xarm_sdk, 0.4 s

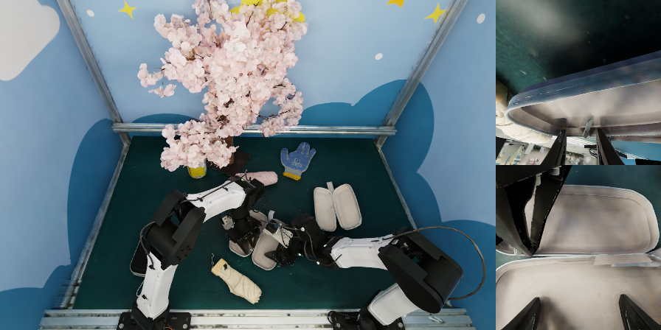R 238 -47 18, 32 63 -71, 88 -47 -1, 79. L 218 37 42, -39 -20 -90, 67 -73 -12, 28. Camera -122 67 891, 63 -3 -78, -1 -100 3
right.set_servo_cartesian([237.9, -46.7, 18.0, -178.9, -45.1, 61.2])
right.set_gripper_position(737)
left.set_servo_cartesian([217.8, 36.5, 42.5, -172.2, 24.9, 45.6])
left.set_gripper_position(262)

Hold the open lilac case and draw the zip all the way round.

right.set_servo_cartesian([222.9, -62.5, -2.6, -177.5, -41.0, 59.9])
right.set_gripper_position(746)
left.set_servo_cartesian([223.4, 31.5, 43.5, -174.5, 24.9, 44.8])
left.set_gripper_position(265)
